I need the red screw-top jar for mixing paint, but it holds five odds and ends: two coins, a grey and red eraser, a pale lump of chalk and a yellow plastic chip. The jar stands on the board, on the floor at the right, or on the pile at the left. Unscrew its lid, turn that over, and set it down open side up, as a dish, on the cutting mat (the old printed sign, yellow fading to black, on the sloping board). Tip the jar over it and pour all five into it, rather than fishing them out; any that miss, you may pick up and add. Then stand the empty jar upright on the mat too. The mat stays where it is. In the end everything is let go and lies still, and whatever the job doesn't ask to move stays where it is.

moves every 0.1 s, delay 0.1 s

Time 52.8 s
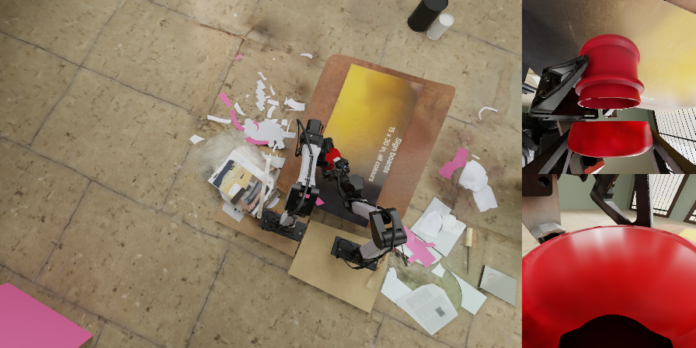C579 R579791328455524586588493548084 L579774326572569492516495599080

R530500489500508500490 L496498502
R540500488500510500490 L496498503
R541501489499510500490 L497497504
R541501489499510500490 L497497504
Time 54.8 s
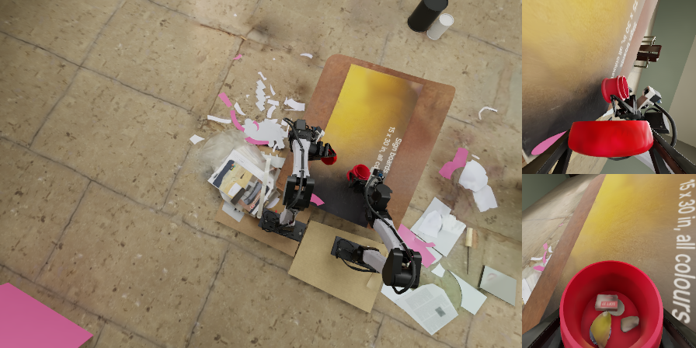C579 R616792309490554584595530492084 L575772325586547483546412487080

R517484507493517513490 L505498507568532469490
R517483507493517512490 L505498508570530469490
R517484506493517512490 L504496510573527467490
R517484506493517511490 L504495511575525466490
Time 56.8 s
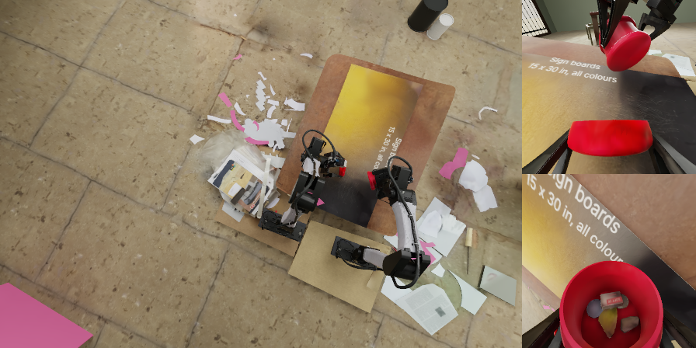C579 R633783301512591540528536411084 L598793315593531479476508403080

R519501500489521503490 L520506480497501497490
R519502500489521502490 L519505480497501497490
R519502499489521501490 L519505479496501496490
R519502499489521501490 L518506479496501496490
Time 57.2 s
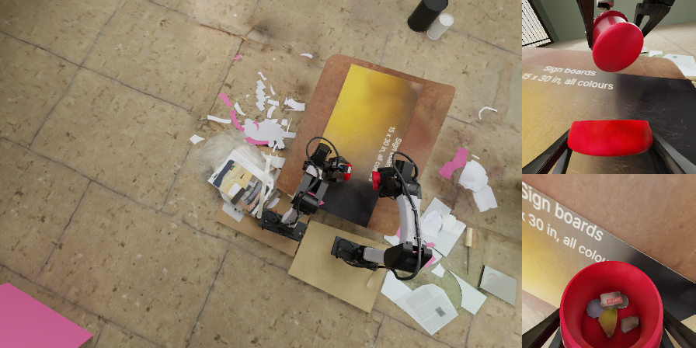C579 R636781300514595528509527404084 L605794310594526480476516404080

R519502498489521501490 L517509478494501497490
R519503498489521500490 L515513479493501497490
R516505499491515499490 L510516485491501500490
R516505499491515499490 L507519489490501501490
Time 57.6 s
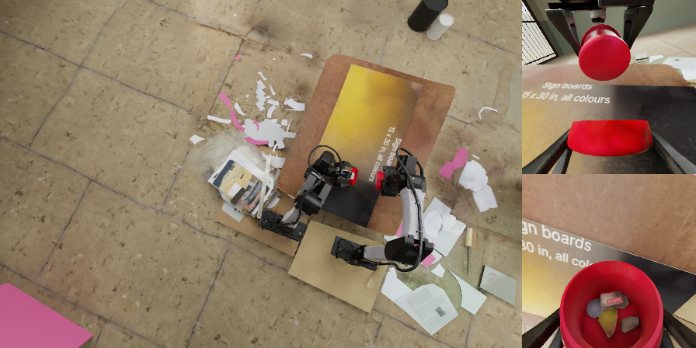C579 R640780299516597517490519402084 L610793304596518479476522405080

R516504496489516499490 L508518492493501500490
R518504496487519498490 L508520493494502499490
R518505497488519498490 L506522493493502500490
R516506498490514497490 L504518494494501501490
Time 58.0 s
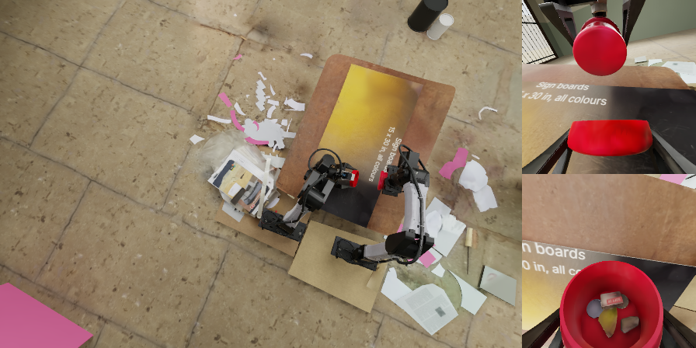C579 R642779297516598507475511404084 L612795303597515479476520405080

R516506497490513497490 L503516494494502501490
R515506495489513497490 L503515495496502500490
R516506495489513497490 L503516495496502500490
R513508496491509497490 L503516495496502500490
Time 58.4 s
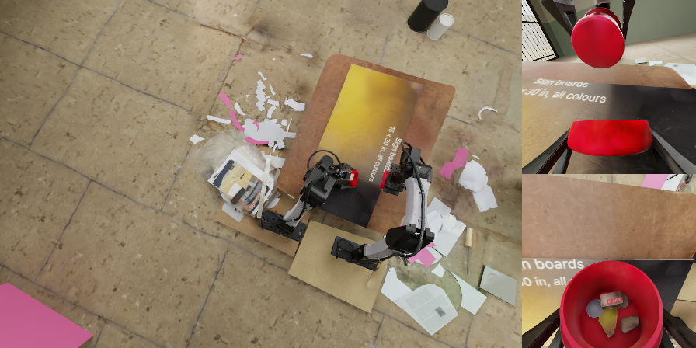C579 R645778297517598499463506407084 L612798303597513479477518404080

R511508497493506497490 L503515495496503500490
R509508498494503498490 L503514494496503501490
R508508498493502498490 L503510494497503501490
R508508498493501498490 L504507495499503500490
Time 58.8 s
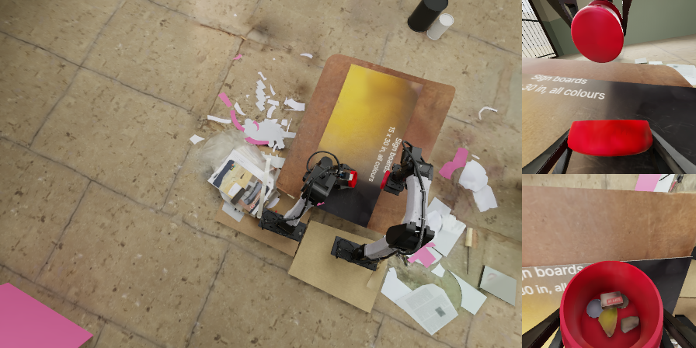C579 R646778297518598497457505410084 L612800303597513479477516404080

R508508497493501498490 L504507495499503500490
R507508497495501499490 L503507495499503500490
R505504498497501499490 L503507495499503500490
R502501499 L503506495498503500490
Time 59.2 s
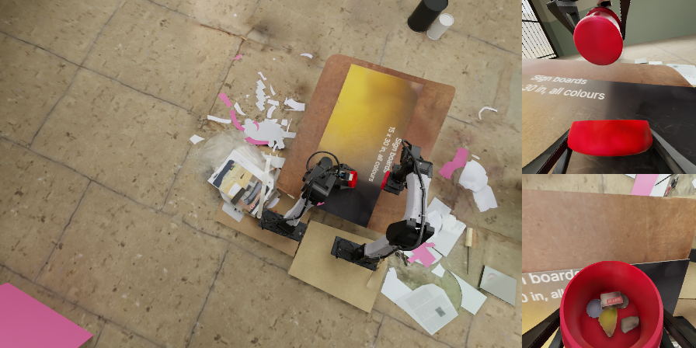C579 R647780296519598492456501410084 L612800303597512479477517404080

L503506496498502501490
L503506496498502501490
L503506496
L503506496
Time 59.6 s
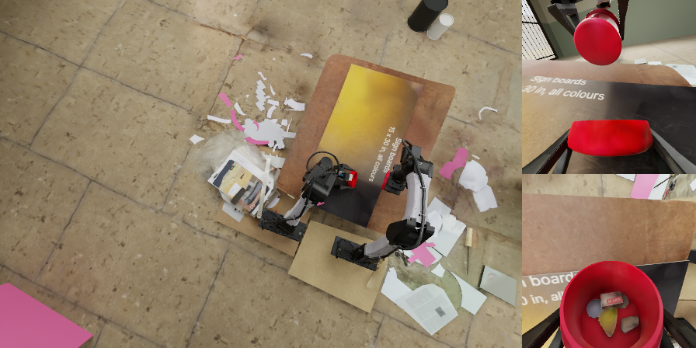C579 R648780296520598491456501410084 L612800303597512478476517404080

L503506496
L502506497
L502506496498501501514
L502506496498501501512
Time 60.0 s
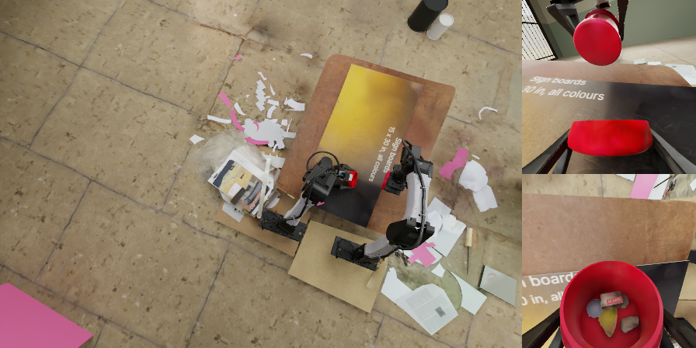C579 R648780296520598491456501410084 L612801303597512478476517404081

L502505497498501501510
L500497503
L499495505
L499495505
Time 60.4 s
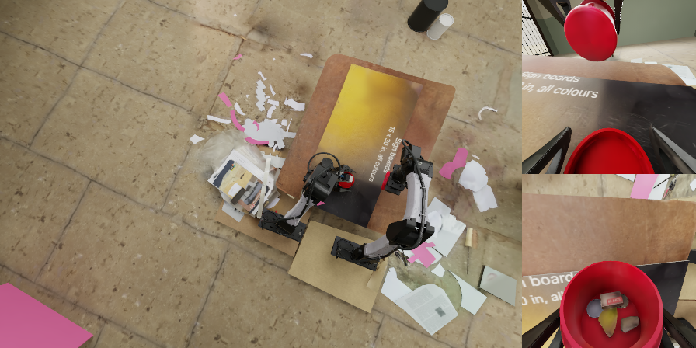C579 R648780296520598491456501410084 L613803301596513475474513404091

L494487505502498499500
L489478504502498499500
L480468507503495500500
L471462508504494500500
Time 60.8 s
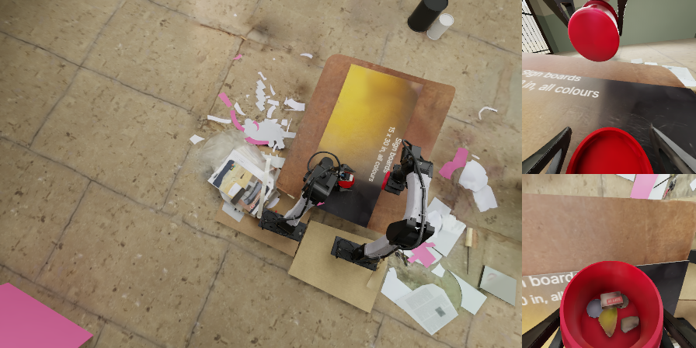C579 R648780296520598491456501410084 L612801301596514476475510404091

L475471506506495500500
L476481509508495501500
L474491511506494504500
R492502504500497501490 L470493516507493505500
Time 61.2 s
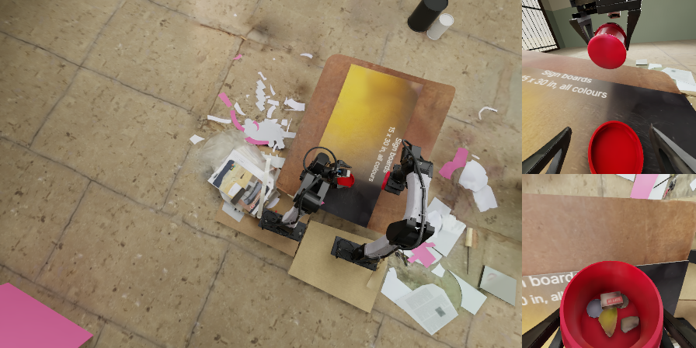C579 R648780296520598491456501410084 L604794305597518483481507402091

R483505508500494502490 L470491519511493505500
R471508513501490503490 L473490522513494505500
R461511516501487504490 L475487527515494504500
R469509511501490504490 L484487524516496502500
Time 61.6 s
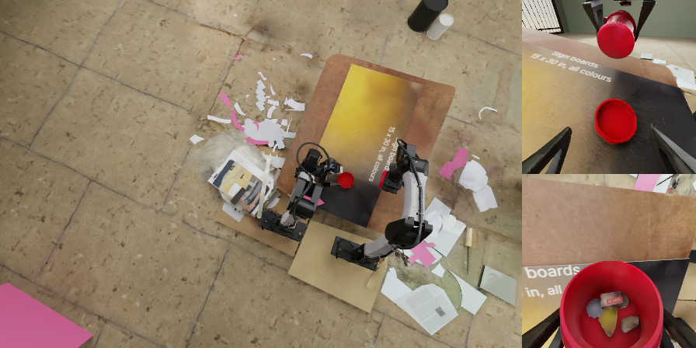C579 R643781299520598493461501408084 L594795308596526489489499401091

R467512508499490505490 L482488523515496503500
R464515507499489506490 L479491523511496505500
R470515505498491505490 L482489522512497504500
R465516503498489506490 L481488525514498504500
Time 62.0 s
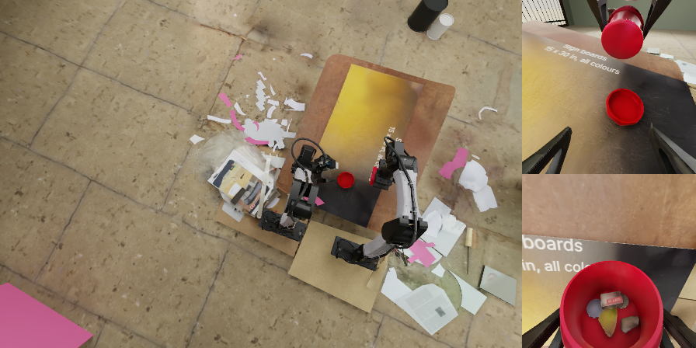C579 R633782303518598497470502404084 L588794314595532494494500400091

R462517502498488506490 L477489525512498506500
R468514501498490505490 L480490523512498505500
R464514500498489505490 L478492525512498505500
R461516500498488506490 L474495525508498506500
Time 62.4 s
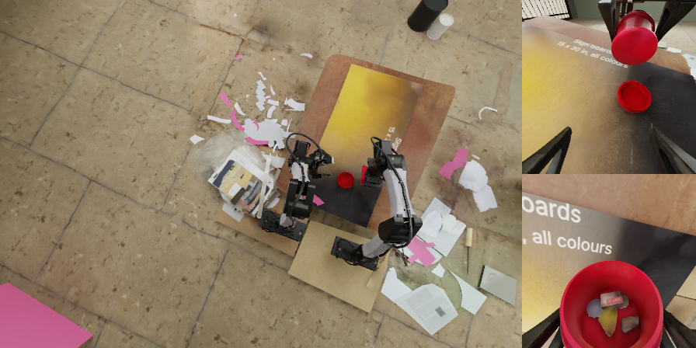C579 R623785306515599499480502402084 L581792319593538497497502400091

R468515498498490505490 L478497523508499505500
R464515496497489506490 L476500526508500506500
R462516495497488506490 L472502525505500507500
R468514496497490505490 L476501523507500506500
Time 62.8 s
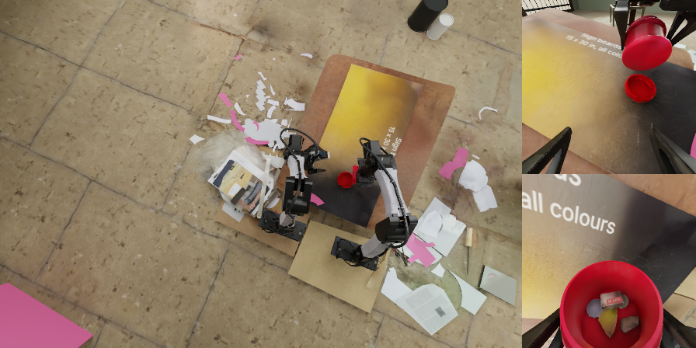C579 R614787307512599501490502401084 L574791325590543499499500400091

R464515493497489505490 L474501525508501505500
R464516493497489505490 L472501524504502505500
R468514492497490505490 L474503524505501504500
R468513491497490505490 L476503522507502504500
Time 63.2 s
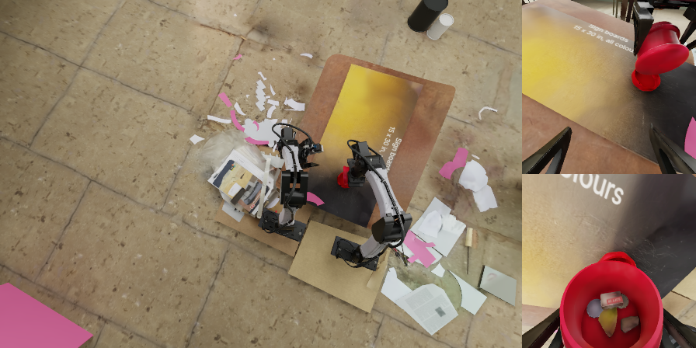C579 R603789307509600502500502400084 L566791332588547499501497400091

R473513491497491505490 L480502517505503503500
R474512491497491505490 L481502517504503503500
R477512491496492505490 L482503516504502502500
R481511491497493504490 L486503512504502502500
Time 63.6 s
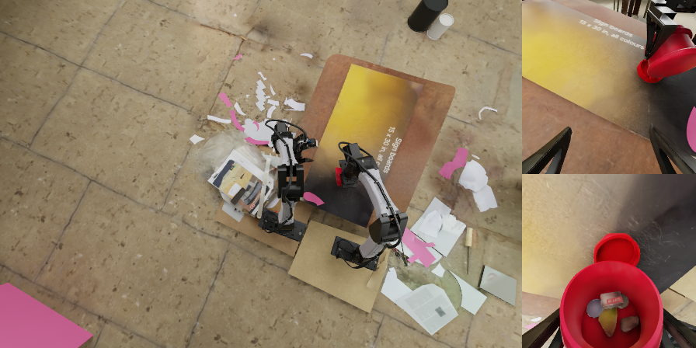C579 R596791306506600502507502400084 L560790337587549498500496400091

R484511492497494503490 L488503510504502501500
R485510491497495503490 L490503508504501501500
R485509491497495503490 L491503508503501501500
R485510491497495504490 L491502507
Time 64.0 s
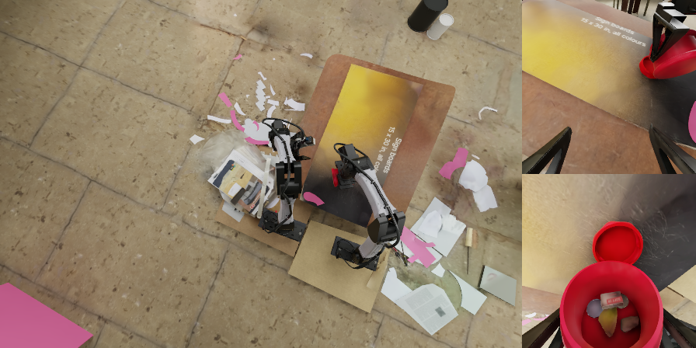C579 R592792305505600502511501401084 L557791339586550498499497400091

R486510491497495504490 L491502507
R487510491497495503490 L491503506
R490509492497496503490 L493503505
R492508492497497503490 L494503504
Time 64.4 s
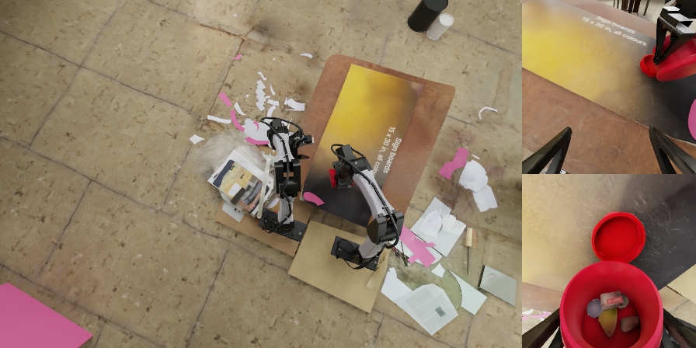C579 R590793305504600502513502401084 L556790340586550498499497400091

R494508493497497503490 L495503503
R494508493497497502490 L495503503
R494508493497497502490 L496503503
R494508493497497502490 L496503503
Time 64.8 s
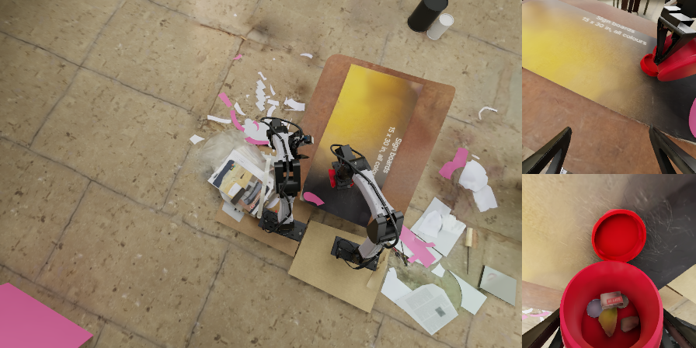C579 R589793305504600502514501401084 L555791341586551498499498400091

R495506494497498502490 L496502502
R496503496 L498501502
R498501498
hold
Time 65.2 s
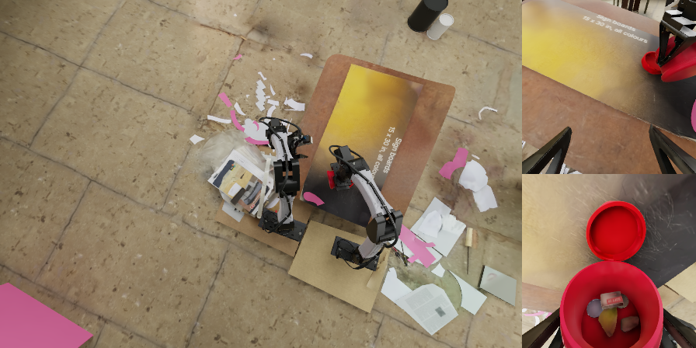C579 R588794303502600500516499401084 L554791341586551498498499400091

hold
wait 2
R501500500500501503490
R501501500499501506490
R502501501499502509490
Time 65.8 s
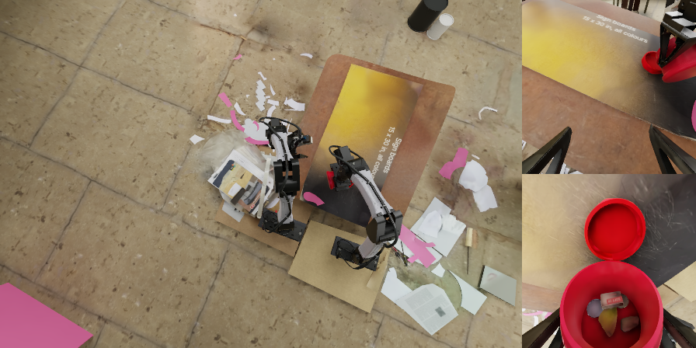C579 R587795303501600499516499401084 L554791341586551498498499400091

R503499503499503512490
R504497504499504513490
R503496504499504514490
R501496504499504515490
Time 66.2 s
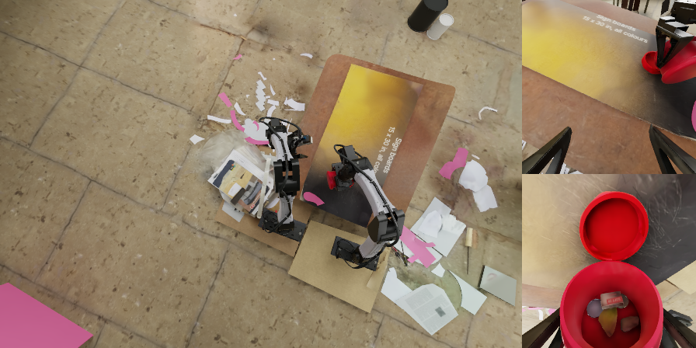C579 R588796303491600497514498401084 L554791341586551498498499400091

R501496504499504515490
R501495504499504516490
R501494504499504516490
R501494503499504516490
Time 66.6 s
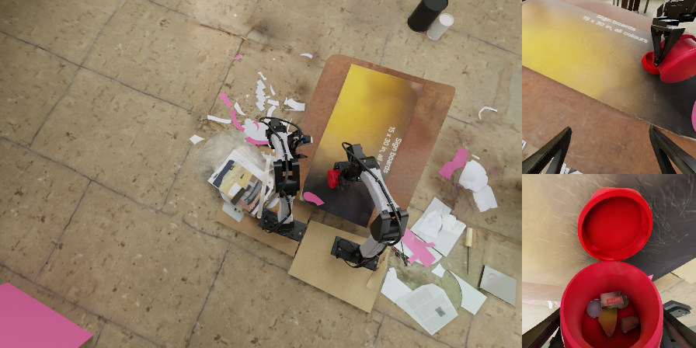C579 R589795304478598496510498401084 L554791341586551498498499400091

R500494503500504516490
R500494503500504517490
R500493504500504517490
R500491504500504518490
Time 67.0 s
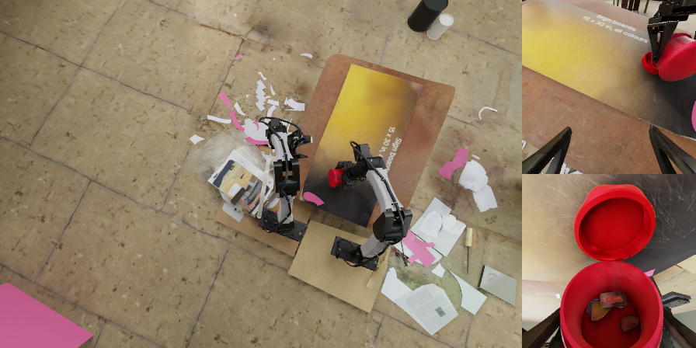C579 R590795305466594496506498400084 L554791341586551498498499400091

R500491504500504518490
R500492504500504518490
R500493503500504518490
R500493503500504519490
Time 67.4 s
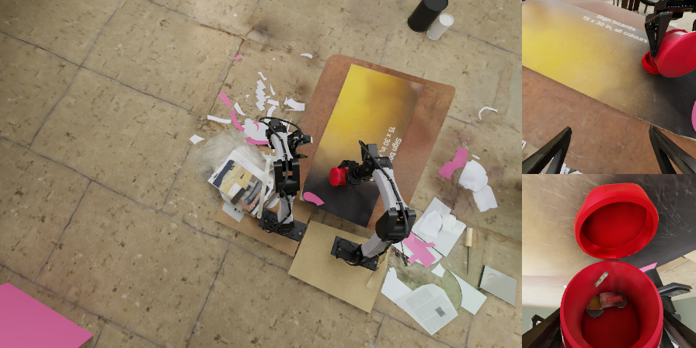C579 R592793305454589497502498400084 L554791341586551498498499400091

R500492504501504519490
R500491504501505519490
R500491504501505519490
R500490504502505520490
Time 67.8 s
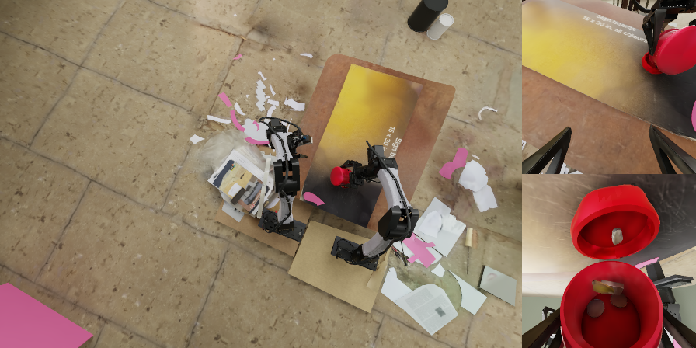C579 R594793306443582499498497400084 L554791341586551498498499400091

R500490505502505520490
R500489504502505520490
R500488505503506520490
R501486505503506520490
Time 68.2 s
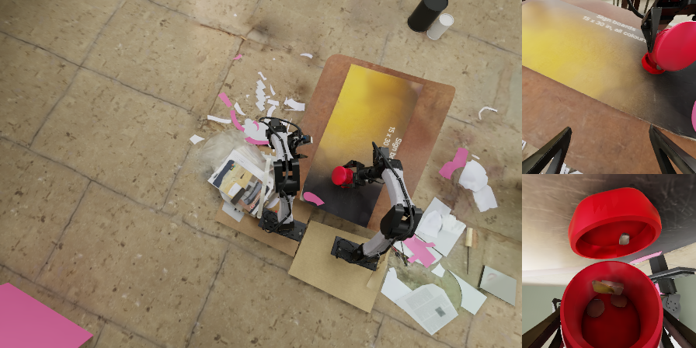C579 R595793306433574502494497400084 L554791341586551498498499400091

R501485505503506520490
R501482505503506521490
R501481504504507521490
R502479504504507521490
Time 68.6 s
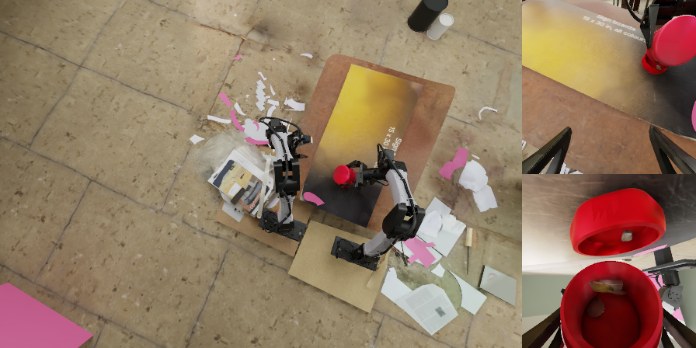C579 R597791307424565507489497401084 L554791341586551498498499400091

R502478504504507521490
R503475506506508521490
R503475504505508521490
R503475504505508521490
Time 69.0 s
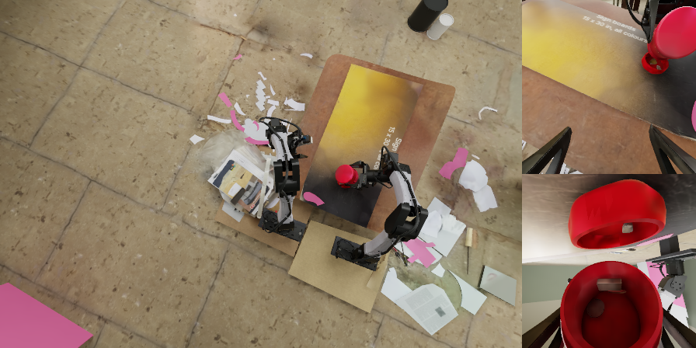C579 R599789307417554512484497401084 L554791341586551498498499400091

R503472506506508521490
R504472505507508521490
R504472504507508521490
R505472504507508521490
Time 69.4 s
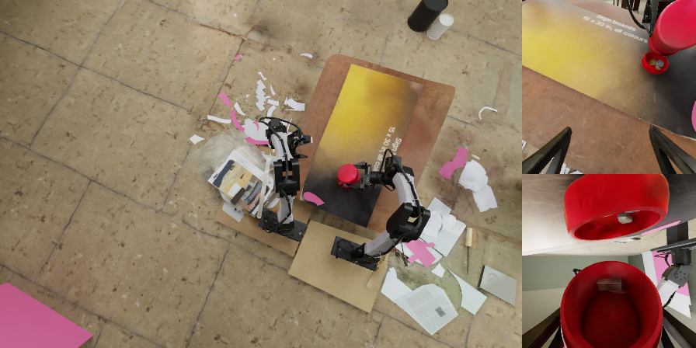C579 R600786307412543518478497402084 L554791341586551498498499400091

R506470505508508521490
R506471505507508520490
R506474505507508519490
R505479505506507515490
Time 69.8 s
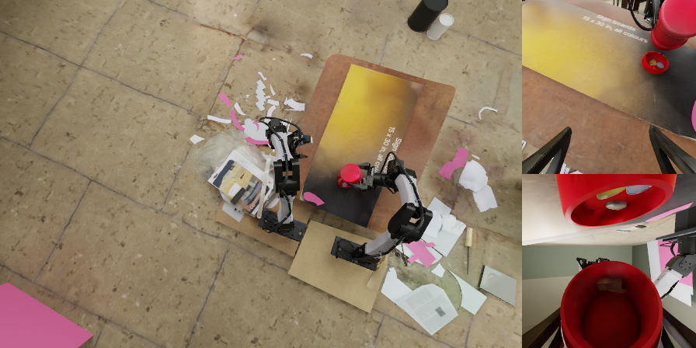C579 R602782306408532524474498403084 L554791341586551498498499400091

R504482505505506513490
R503483505504505511490
R504483506504504509490
R504484505504504509490
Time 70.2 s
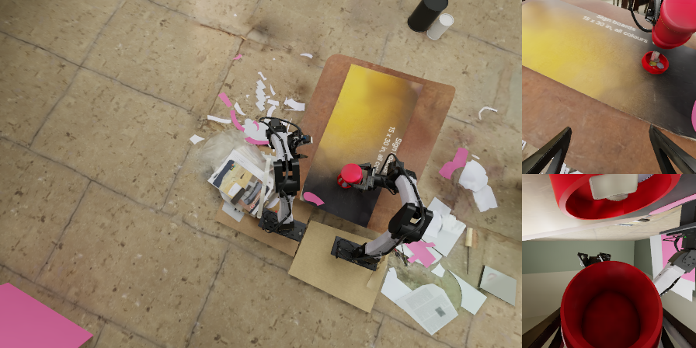C579 R602781306407527526472498404084 L554791341586551498498499400091

R504485506503504508490
R504486506503504507490
R502489505502503506490
R501491504502502505490
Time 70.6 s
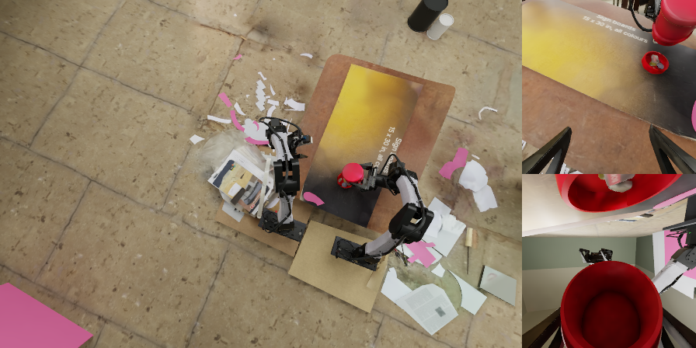C579 R603779307407523528470498405084 L554791341586551498498499400091

R500494503501501503490
R500497502
hold
hold
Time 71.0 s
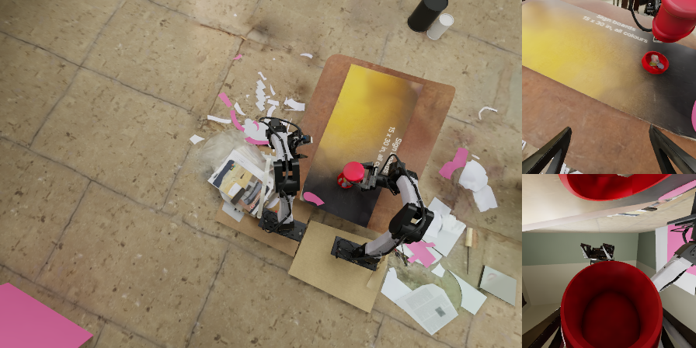C579 R603777308407519530469498405084 L554791341586551498498499400091

hold
R501500501522498491490
R501500501544496482490
R499499496558494476490
R497493491563493472490
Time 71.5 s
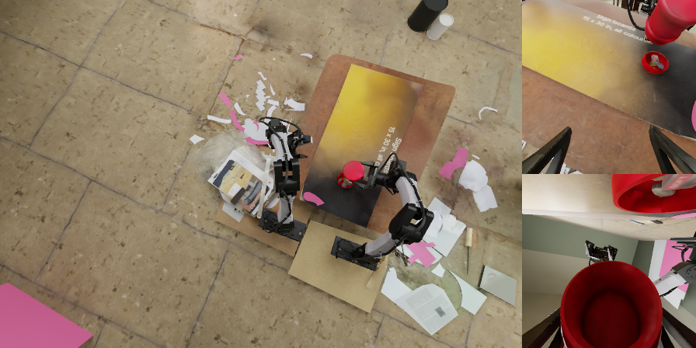C579 R604780310408519534472527408084 L554791341586551498498499400091

R497491492567492469490
R497493492567492466490
R497497492566491464490
R497499492566491462490
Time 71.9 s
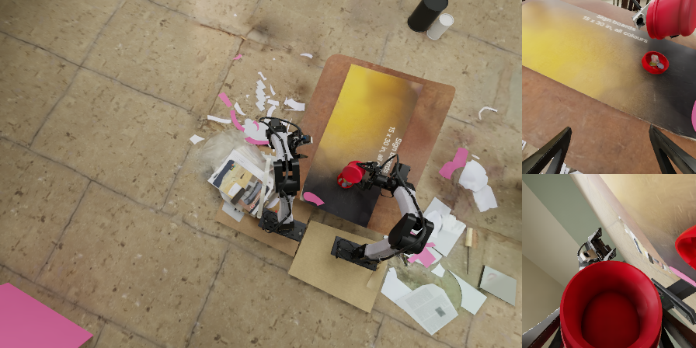C579 R604778310411519542495586449084 L554791341586551498498499400091

R498499494567491460490
R498499495568491458490
R498499496567490456490
R498500496567490454490
